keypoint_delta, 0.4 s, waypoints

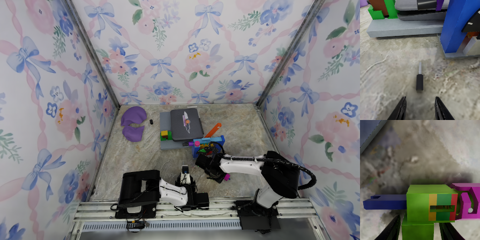R 202 879 290, 18 97 18, 77 -3 -64, 53. L 23 843 276, -2 50 87, 100 1 2, 37. Camera 900, 0 78 62, 100 0 0

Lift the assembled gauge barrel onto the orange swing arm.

R501499500526500476472501522 L499501500496499500505500500
